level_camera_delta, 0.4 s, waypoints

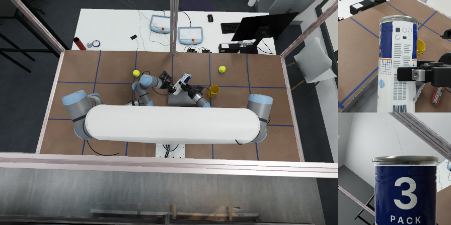R 104 1283 658, -64 5 77, 50 78 37, 73. L 31 1263 604, 63 75 18, 51 -23 -83, 87. Camera 1581, 0 96 29, 100 0 0

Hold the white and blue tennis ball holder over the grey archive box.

R499500500500500500459 L546566521501502501501
